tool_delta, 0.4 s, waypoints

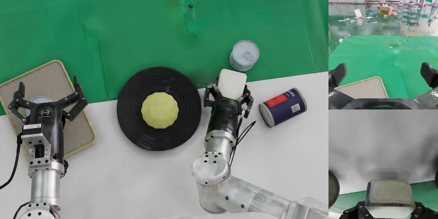R 186 1158 296, 23 61 76, -96 2 28, 75. L -272 981 273, -10 30 95, 99 -2 11, 119. Camera 1196, 0 98 19, 100 0 0

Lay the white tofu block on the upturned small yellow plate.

R468500475500500501485
